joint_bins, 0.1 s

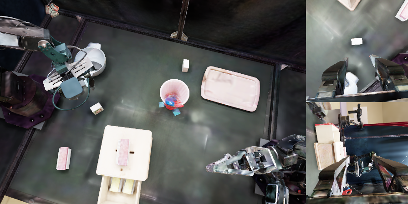R joints -19 -35 77 -62 -61 -50, -73 -185 225, -50 87 -1, 0 1 100, 58. L joints 29 -25 51 -17 59 81, 60 248 106, -20 -25 -95, -74 67 -2, 52. Camera -116 -45 723, 32 9 -94, 27 -96 0

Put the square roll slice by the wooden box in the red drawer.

128 128 128 128 128 128 240 123 134 130 127 118 125 219
